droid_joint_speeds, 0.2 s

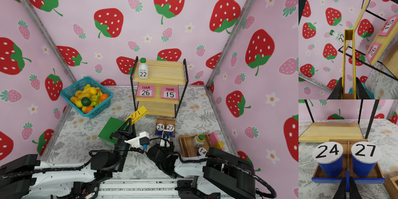R joints 62 83 17 21 64 40, 251 -153 74, 94 -14 -31, -14 -99 3, 4. L joints -74 78 32 67 -58 85, 227 23 297, 95 -25 18, 6 -43 -90, 17. Camera -52 -59 791, 63 0 -77, -1 -100 0

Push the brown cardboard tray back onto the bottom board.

[-0.10, 0.13, 0.01, 0.28, -0.09, -0.17, 1.00, 0.00, 0.00, 0.00, 0.00, 0.00, 0.00, 1.00]
